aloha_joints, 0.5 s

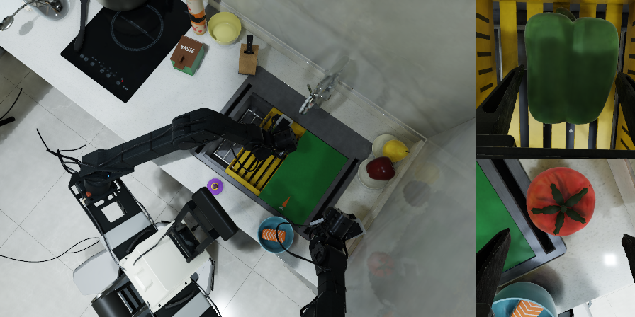R joints 25 94 -78 26 -24 32, 409 -230 309, 37 -9 -93, -26 -96 -1, 92. L joints -34 131 -111 18 36 -33, 497 100 192, 48 11 -87, 25 -97 1, 77. Camera 218 -44 1320, 12 15 -98, 78 -62 0
[-0.597, 2.280, -1.941, 0.321, 0.625, -0.576, 0.83, 0.434, 1.645, -1.367, 0.457, -0.425, 0.556, 0.99]

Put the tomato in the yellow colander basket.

[-0.593, 2.280, -1.944, 0.321, 0.625, -0.576, 0.84, 0.402, 1.688, -1.350, 0.380, -0.401, 0.531, 1.00]
